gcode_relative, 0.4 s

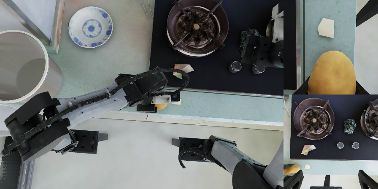R 283 -301 297, 46 2 -89, 0 -100 -2, 93. L 170 -48 30, 1 -38 -93, -100 -2 0, 59. Camera 49 -9 816, 18 1 -98, 7 -100 0

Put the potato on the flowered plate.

T1 G91 G1 X-3.5 Y12.3 Z-6.4 A0.0 B0.3 C1.8 S93.2
T2 G91 G1 X6.1 Y7.8 Z43.4 A0.0 B0.5 C5.8 S51.3
